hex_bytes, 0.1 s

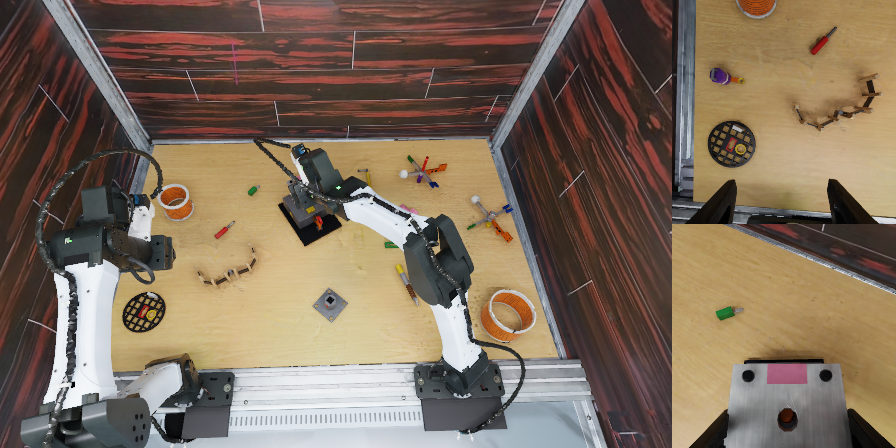R -70 800 579, -39 69 61, 85 1 53, 72. L -362 708 329, -4 93 36, 99 1 11, 64. Camera 936, 1 86 50, 100 -1 0

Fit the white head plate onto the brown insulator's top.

80680480080680680110D8008008008008008004E5
